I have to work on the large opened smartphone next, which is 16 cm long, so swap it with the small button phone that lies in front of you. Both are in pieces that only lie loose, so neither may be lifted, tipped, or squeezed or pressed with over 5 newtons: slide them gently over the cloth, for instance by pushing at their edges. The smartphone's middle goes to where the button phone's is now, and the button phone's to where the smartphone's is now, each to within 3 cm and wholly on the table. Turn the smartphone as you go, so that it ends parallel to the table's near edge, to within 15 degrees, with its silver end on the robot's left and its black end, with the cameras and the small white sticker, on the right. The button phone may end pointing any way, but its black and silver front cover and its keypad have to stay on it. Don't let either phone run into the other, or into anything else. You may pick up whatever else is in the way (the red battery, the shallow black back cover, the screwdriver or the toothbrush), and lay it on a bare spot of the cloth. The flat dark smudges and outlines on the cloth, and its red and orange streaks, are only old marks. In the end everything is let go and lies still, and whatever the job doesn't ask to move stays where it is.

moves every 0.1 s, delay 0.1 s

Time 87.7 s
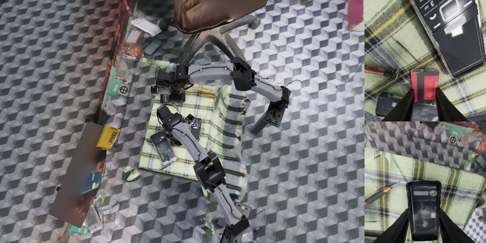C572 R485814383480598499499500600054 L493817332509600499577493436038

R505461500500500503500 L497452500505499503500
R504469500500500504500 L498465499504499503500
R501471500501500505500 L497473501503500502500
R499471500501500505500 L496475502504499503500
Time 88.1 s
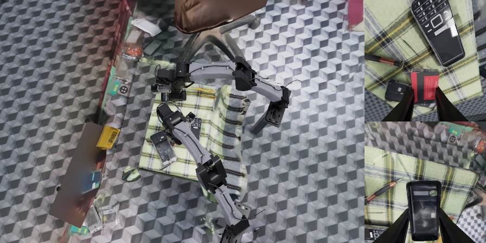C572 R486811383482598499499501600054 L493810332508600500577494436038

R499471500501500505500 L495475503504499503500
R499474501500500505500 L495479503504499503500
R498480501500500505500 L496483502503500502500
R498489501500500503500 L497489501
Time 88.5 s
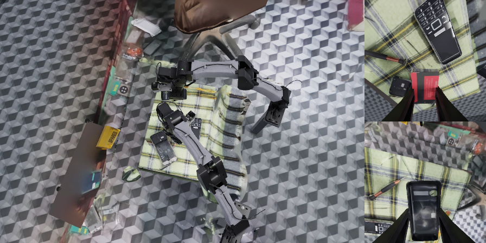C572 R487806383480598499499500600054 L493806332507600502577495436038

L499496500
R499507500
R499508500 L500502500
R499508500 L500502500
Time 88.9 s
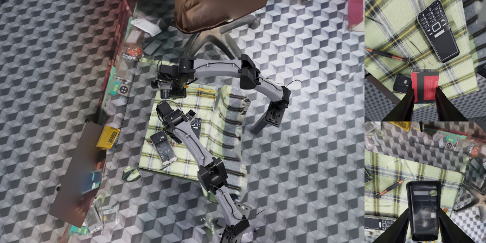C572 R486801383477597500499500600054 L492803333506600504577498436038

R499507499 L500502500
R500507499 L500502500
R500507499 L500502500
R500507500 L500502500
R500507500 L500502500
R500507500 L500502500
R500506500 L500502500
R500503500 L500502500
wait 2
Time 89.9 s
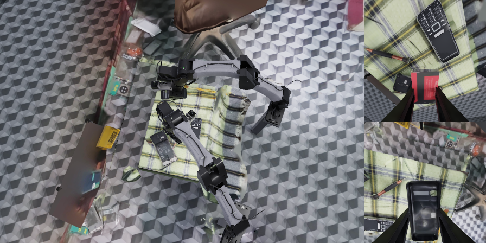C572 R486803383478598499499500600054 L492803333506600504577498436038

hold
R500501502502501502500 L496505496501489503505
R500503504503502504500 L493508492502479506500
R507504504504502504500 L496506484502467507500
R512496505504503505500 L494498482503458509500
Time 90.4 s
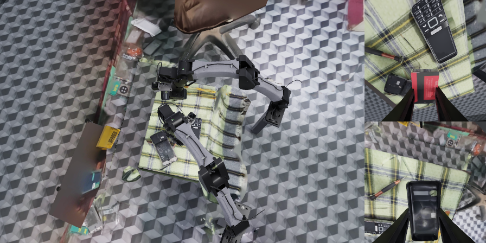C572 R488808383480598500499500600054 L495806329507600501582494443038

R514480504504503508500 L494494480504453509500
R513470504504503511500 L494495478503450508500
R520471502504504511500 L494498476503449508500
R527478502504505509500 L494500474502448507500
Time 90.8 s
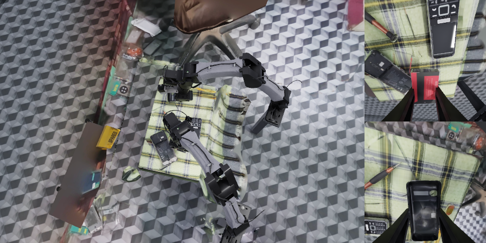C572 R494810384482598501499498600054 L498805321504600502596497473038

R532484502503506507500 L495501473502447507500
R532486501503506507500 L495499474503447507500
R532487501503506508500 L496499474503447508500
R532488501503507508500 L497499473503447508500
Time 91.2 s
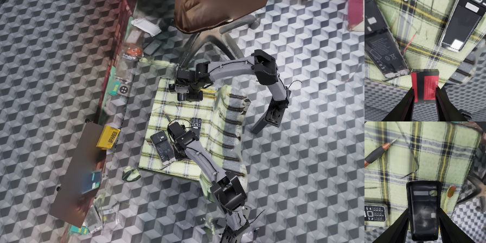C572 R506809383482598503502497600054 L502806312502600501598498519038

R524493501502507508500 L497500474504448508500
R517498501502508508500 L497501474504448508500
R510508500501509507500 L496503476505448508500
R509514500501509506500 L495505477505448509500
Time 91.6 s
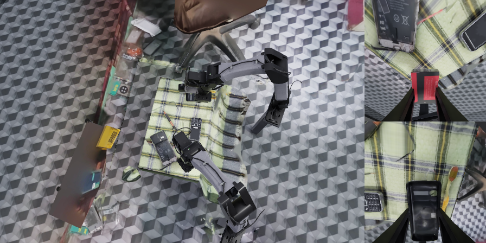C572 R518811383481598505507496600054 L506805301498600501576500565038

R505516501501509505500 L494516481505451508500
R501516501501509505500 L492526484504453508500
R498513501501508505500 L490536490503463507500
R499515501500507504500 L488539495501471506500
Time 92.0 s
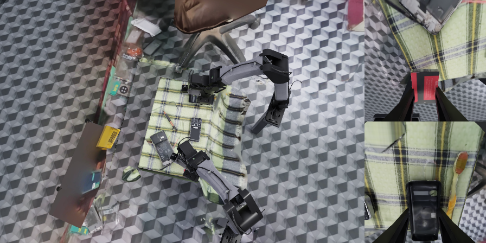C572 R520817383480598506514497599054 L510811293497600500542501591038

R502516500500506502500 L486533499501479506500
R505518501500506500500 L486531499500484505500
R505507499499505500500 L493519501499490503500
R505499498498504500500 L499506504500495501500
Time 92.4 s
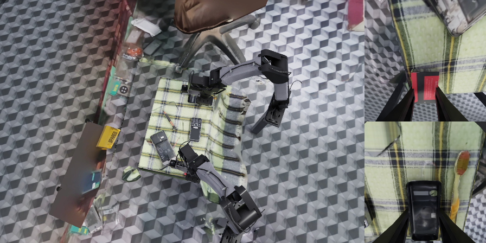C572 R519819383478597506518498598054 L510818292495600502526499597038

R505499498498504500500 L498502504500497501500
R505500498498503500500 L497502503500497501500
R505500498 L496502503500497502500
R505500498 L496502502499497502500
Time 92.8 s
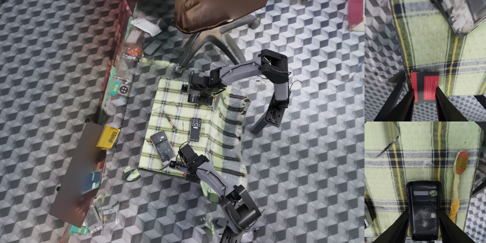C572 R519819383478597506520498598054 L510819292495600502524500597038

R505500498 L496502502499497502500
R505500498 L496502503499497502500
R505500499 L496502502
R505500499 L496502502
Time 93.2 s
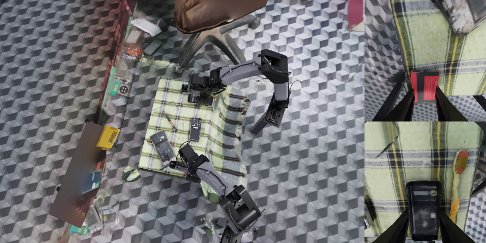C572 R519819383478597506521499598054 L510819293495600502523499597038

R504500499 L495502502
R504500498 L496502502
R503500499 L496501501
R502499499 L497500500
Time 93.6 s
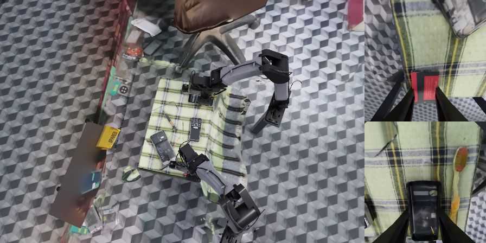C572 R520819383478597506522499598054 L510819293495600501521500598038

L497500501
L498500501
hold
hold
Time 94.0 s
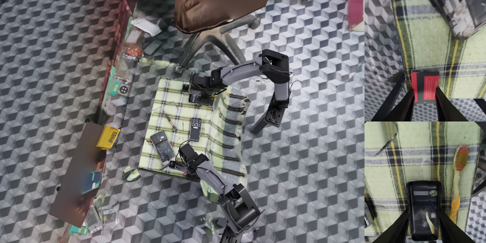C572 R520819383478597506522499598054 L509819293494600501521501598038

hold
hold
R499499500500500500515 L500500500501501500523
R499499500500500500515 L500500500501501499523
R499499500501500501510 L500500500500501499514
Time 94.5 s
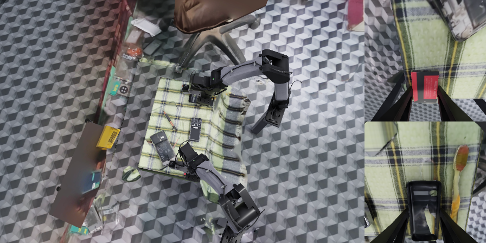C572 R520819383478597505522500598063 L509819293494600501521500598053

L501500499
hold
R498498501 L502501499
R498489501 L505490495498501497500
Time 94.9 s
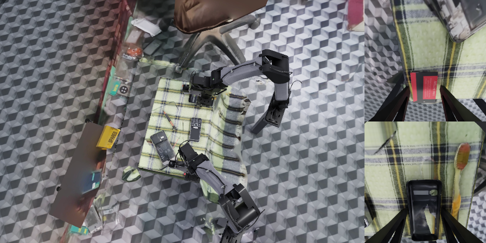C572 R521819383479598505522500598068 L509819294493600501521500598059

R499481501 L508479491495501496500
R498470500 L510466490495502495500
R496461500 L512458490496503496500
R495457502500500501500 L509453502501506498500
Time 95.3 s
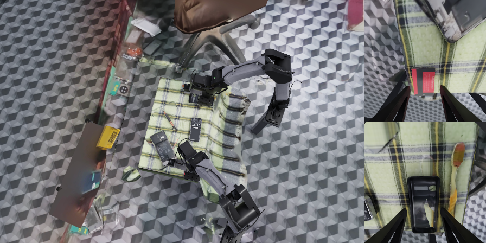C572 R522817382479598505522499598068 L509815294494600500522501597059

R499458504500500499500 L505450515506509499500
R506466507499500496500 L493461543512515503500
R512473511498500494500 L486474564515520505500
R514479513497499493500 L481488573514524506500
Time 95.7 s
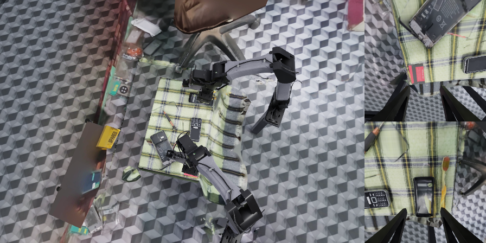C572 R521805383479598505522500598068 L505800303490599508532496595059

R514481514497499493500 L478499576512525506500
R508484508498498496500 L474500576512525508500
R504488502498498498500 L472495578514525510500
R501491499 L471493579514526512500
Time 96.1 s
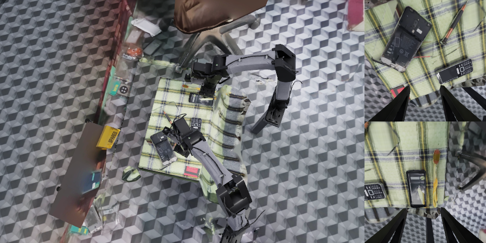C572 R525801387486599504523500597068 L498800325487597520553490584059

R498491499 L472493579513526513500
R496490500 L475498574510526512500
R495490501 L478502569508525511500
R495492501 L487516549501525507500
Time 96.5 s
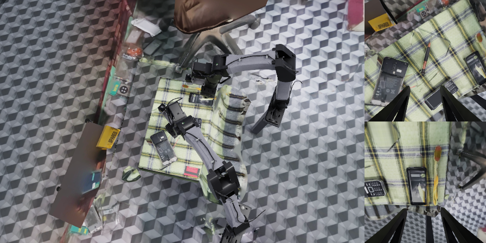C572 R526801387488599502522500598068 L489799346481593532570490570059

R497495501 L496530530494524504500
R500498501 L503534512490520501500
L507532504490517499500
L498521497494507499500
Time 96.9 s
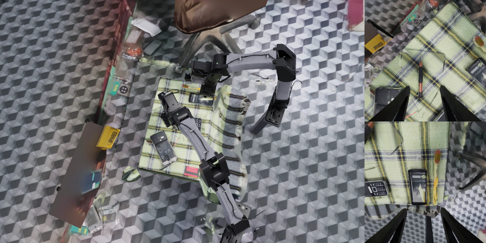C572 R525799387486599502521501598068 L483805359481591536584497554059

L486512495498499501500
L487506496500497501500
L490504498501497501500
L491504498
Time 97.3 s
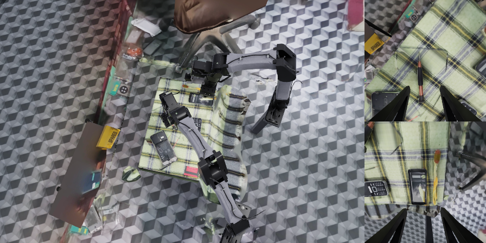C572 R525799387486599502521501598068 L483810359483593532587499549059

L492504498
L492504499
L492504499
L493505498
L495505498
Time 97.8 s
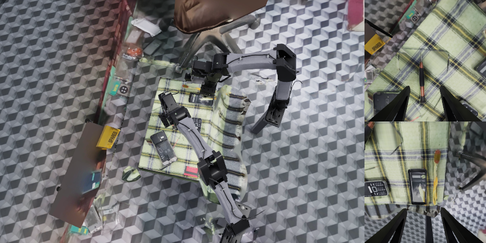C572 R525799387486599502521501598068 L482810359482593533587499550059

L498505499
hold
hold
L501501500
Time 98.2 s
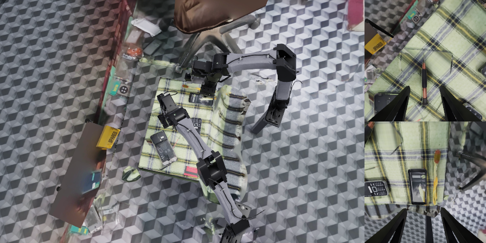C572 R525799387486599502521501598068 L481811359481593533586500551059

L502502500
L502502500
L501502500
L501502500
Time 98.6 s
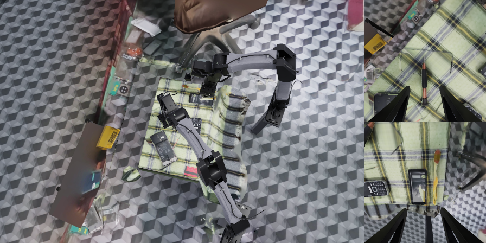C572 R525799387486599502521501598068 L481811359481593533586499551059

L501501500
hold
hold
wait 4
L497504498498497499472
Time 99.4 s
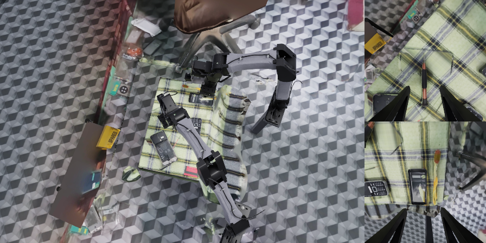C572 R525799387486599502521501598068 L481811359481593532586499551059

L493509496497494498472
L490513499498493499485
L489513499499494499500
L491505498500496500500
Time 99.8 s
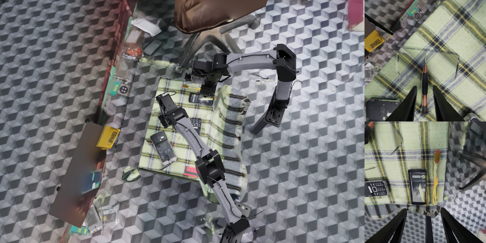C572 R525799387486599502521501598068 L480816359481594530584499554032

L491502499501497501500
L492501500502498502500
L492504501502498502500
L493507500
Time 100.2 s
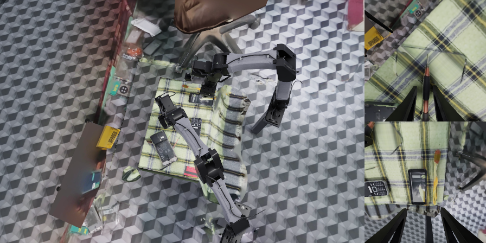C572 R525799387486599502521501598068 L479819359481594529583500556032

L498505498500500500500
L502504496499502499500
L505503495497504498500
L507503495497504498500
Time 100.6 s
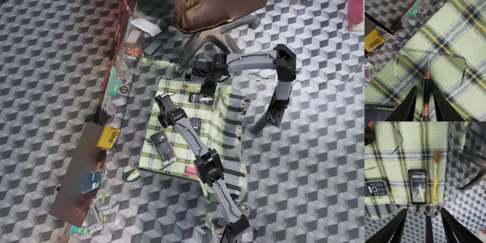C572 R525799387486599502521501598068 L478819360480593531583500556032

L507503495497504498500
L506503495497504498500
L506503495497504498500
L506503495497504497500
L506503495497504497500
L506503495498503498500
L505502496498502498500
L505502496498501498500
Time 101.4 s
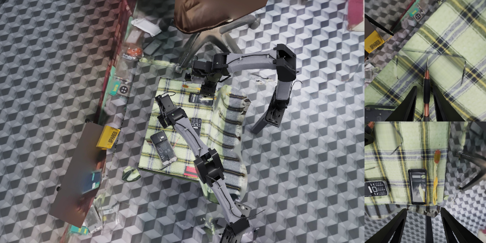C572 R525799387486599502521501598068 L478819360480593531584501554032

L505502496
L504502496
L504502496
L504502496
L504502496
L504502496
L504502496
L504502497
L504502497499500498474
L503502497499500498474
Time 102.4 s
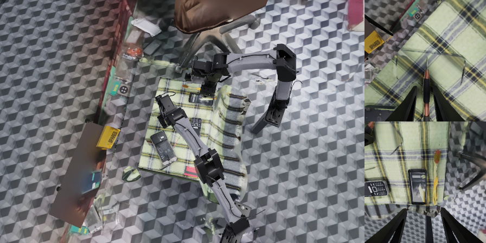C572 R525799387486599502521501598068 L479819360481593530585500553025

L501502498499500500488
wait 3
L501494499
L502487498
L503474495
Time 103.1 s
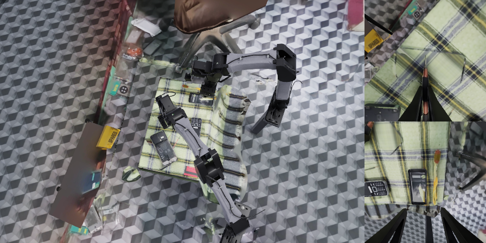C572 R525799387486599502521501598068 L479819359482594530585500553011

L504461494
L503447495
L499433500505499503490
L493435510509499506490
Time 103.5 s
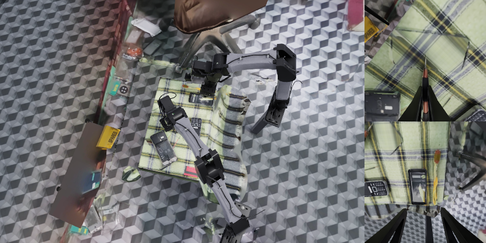C572 R525799387486599502521501598068 L483817353489597520585499553011

L489443517512499508490
L488456517512499509490
L487462517512499509490
L486462520513499509490
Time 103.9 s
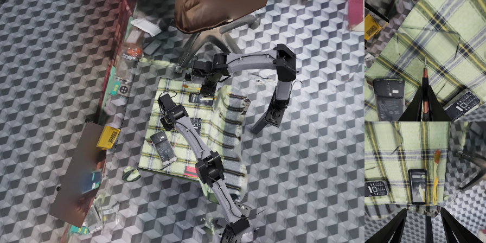C572 R525799387486599502521501598068 L484812351490598518585499553011

L485461520513499509490
L486462519512499509490
L487466518511499508490
L489475514509499507490
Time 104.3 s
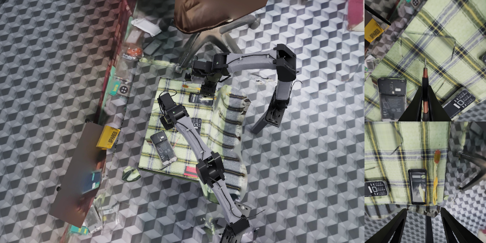C572 R525799387486599502521501598068 L484808352488597521585499553011

L491488510506500505490
L494500506503500503490
L497507503
L499510500
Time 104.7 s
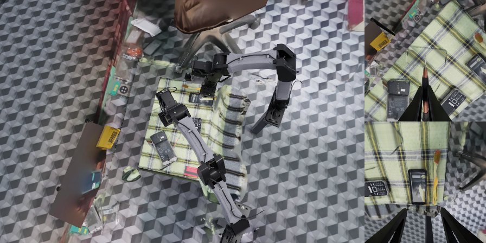C572 R525799387486599502521501598068 L481800357483594530585499552011

L500510498
L501510497
L501510497
L500507498
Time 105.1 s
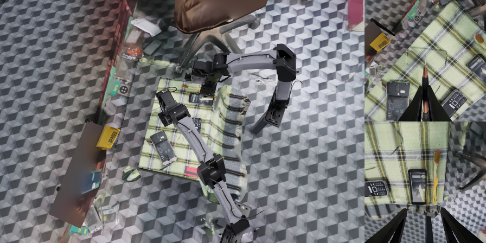C572 R525799387486599502521501598068 L481801357483594530585499552011

L499503499
L499502500
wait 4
L501503495499493501490
L502505490499486502490
L510505473497474500490
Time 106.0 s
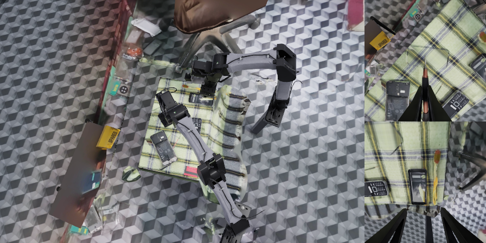C572 R525799387486599502521501598068 L481804355482594527584500555011

L516493461498465500490
L521479454500457502490
L522474451501453503490
L523479445499450504490
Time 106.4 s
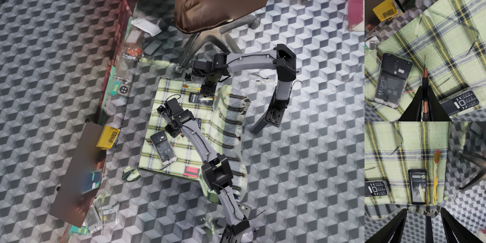C572 R525799387486599502521501598068 L488808342478597512563505577011

L525488439497448504490
L526493436496448506490
L527494436497448508490
L526493440500448510490
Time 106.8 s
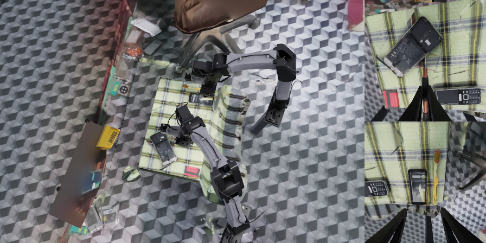C572 R525799387486599502521501598068 L495806326472596498521508597011

L524493443502448512490
L518508455504453511490
L513523467506459511490
L508535478505469508490
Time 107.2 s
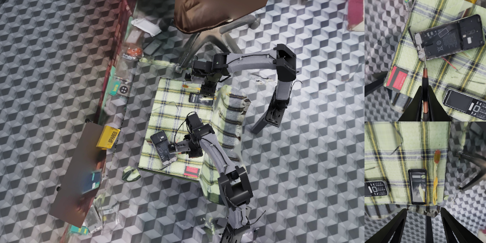C572 R525799387486599502521501598068 L502806314468594487480506598011

L504538486504477506490
L501532490502484505490
L501531488499488503490
L503518485496492500490
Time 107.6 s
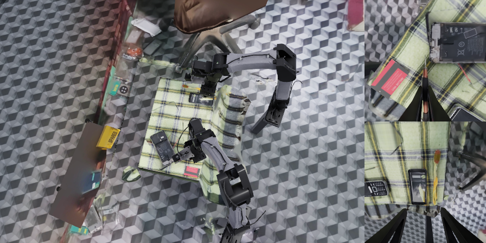C572 R525799387486599502521501598068 L503816310466593485456498590011

L503503485496495499490
L504501485495496498490
L505502486495497498490
L505502486495498498490
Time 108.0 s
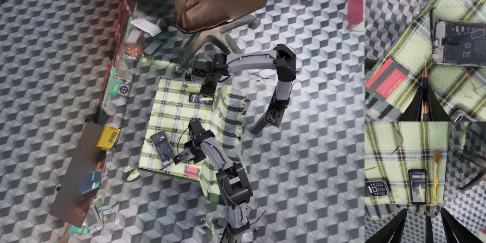C572 R525799387486599502521501598068 L503818310466593485451496587011

L505502486495498498490
L505502486495498498490
L505502486495498498490
L505502487495499498490
